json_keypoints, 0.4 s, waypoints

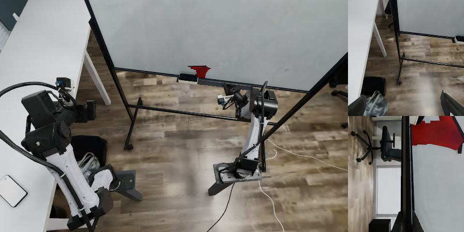R 501 -331 -2, 87 49 -2, 3 -1 100, 9. L 207 329 330, 82 -6 -57, -7 -100 0, 91. Camera -183 23 896, 49 -3 -87, -7 -100 0
{"right": {"points": [396.3, -389.3, 0.0, 500.6, -330.5, -16.4, 501.3, -330.7, 12.3]}, "left": {"points": [108.8, 336.4, 398.5, 203.0, 273.9, 329.9, 210.8, 384.4, 329.5]}}

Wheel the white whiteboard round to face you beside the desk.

{"right": {"points": [373.6, -370.2, 0.2, 474.1, -304.9, -11.8, 474.6, -305.0, 8.1]}, "left": {"points": [108.8, 336.3, 398.5, 202.9, 273.4, 329.8, 210.7, 384.9, 329.3]}}
